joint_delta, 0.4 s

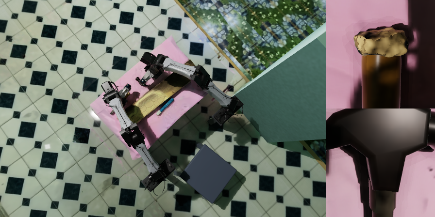R joints 21 146 131 -60 -7 -75, 509 -82 22, 19 21 -96, 97 8 21, 15. L joints -12 147 132 -70 8 67, 501 171 21, 7 -15 -99, -98 -18 -4, 24. Camera 77 201 1420, 15 -14 -98, -67 -74 0

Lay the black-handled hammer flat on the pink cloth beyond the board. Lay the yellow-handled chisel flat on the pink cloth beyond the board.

R498499497514498493525 L504496486506521507524
